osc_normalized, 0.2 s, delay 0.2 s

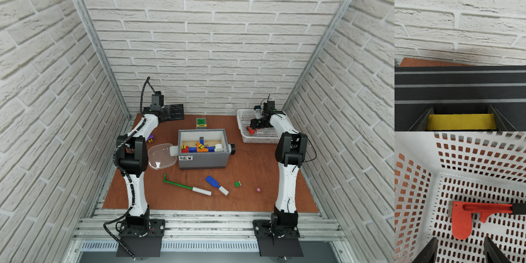R 587 -330 87, 50 9 -86, 18 -98 0, 56. L 593 276 206, 81 6 -58, 10 -99 4, 64. Camera -140 71 865, 65 -1 -76, 0 -100 2

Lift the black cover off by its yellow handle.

[0.000, 0.000, 0.000, 0.000, 0.000, 0.000, -0.17, 0.018, 0.028, -0.157, 0.013, 0.012, -0.083, -0.07]
